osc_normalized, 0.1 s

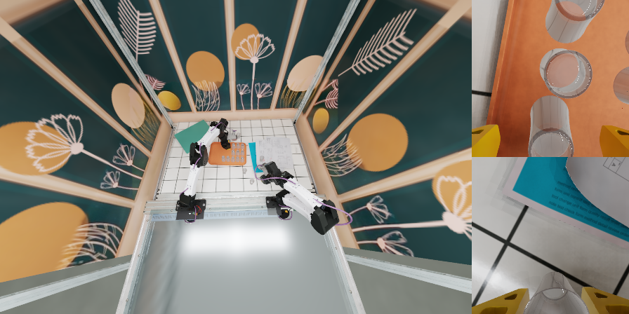R 168 -212 47, 39 21 -90, 48 -87 0, 31. L 462 47 52, 3 -32 -95, -99 -15 2, 63. Camera -167 -11 946, 49 0 -87, -3 -100 -2

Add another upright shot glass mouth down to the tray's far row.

[-0.006, 0.000, -0.001, 0.000, 0.000, 0.000, 0.62, 0.003, -0.003, 0.000, 0.000, 0.000, 0.000, -0.50]
